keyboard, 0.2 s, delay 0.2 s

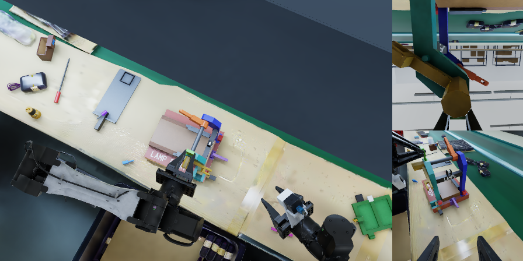R 195 848 65, -57 41 71, 78 0 62, 47. L -19 830 166, 38 28 88, -92 1 40, 21. Camera 1053, 0 96 27, 100 0 0

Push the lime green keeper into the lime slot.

L> f4 s1 x21
